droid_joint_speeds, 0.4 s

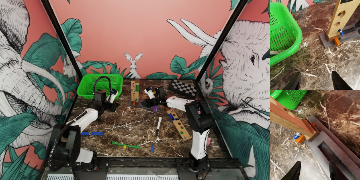R joints 25 115 72 -7 -27 5, 419 -30 73, 33 64 -69, 56 -72 -40, 50. L joints -8 82 45 -6 17 17, 376 195 134, 64 -41 -65, -54 -84 -1, 55. Camera -122 54 879, 64 0 -77, 1 -100 1

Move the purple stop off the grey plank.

[0.11, -0.03, 0.12, -0.33, 0.36, 0.35, 0.47, 0.51, -0.17, 0.01, -0.37, 0.64, 0.58, 0.40]
